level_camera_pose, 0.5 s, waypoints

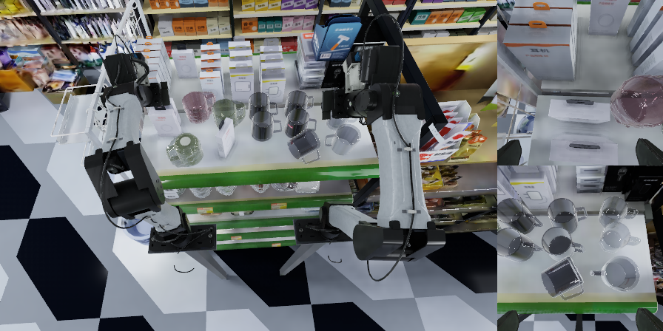R 239 531 461, -4 77 64, 100 1 6, 92. L -317 618 585, -6 70 71, 100 0 9, 91. Camera 827, -1 88 47, 100 1 0
R560633365496577564600501506092 L421655396494570571600500509091

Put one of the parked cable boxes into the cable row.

R560633365495577564600501506092 L422665395499570571600500502092
